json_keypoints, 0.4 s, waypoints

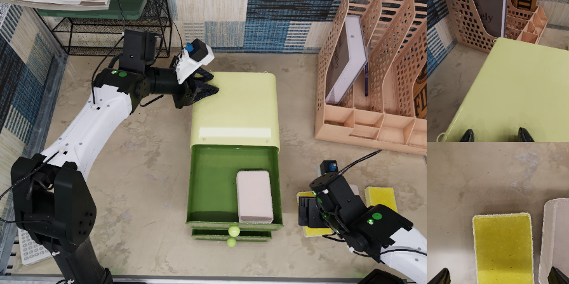R 213 -207 73, 43 3 -90, 3 -100 -2, 84. L 454 60 239, 26 -86 -43, -96 -29 1, 35. Camera 10 40 858, 43 2 -90, 2 -100 -1
{"right": {"points": [162.1, -210.6, 181.0, 211.9, -154.7, 73.9, 215.1, -258.4, 71.5]}, "left": {"points": [423.2, 164.1, 291.0, 427.9, 52.4, 239.5, 480.7, 68.6, 238.8]}}

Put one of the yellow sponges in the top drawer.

{"right": {"points": [157.9, -201.4, 183.2, 210.3, -149.5, 75.3, 211.3, -253.1, 75.7]}, "left": {"points": [421.3, 166.4, 269.9, 424.3, 57.5, 212.4, 476.7, 75.5, 207.9]}}
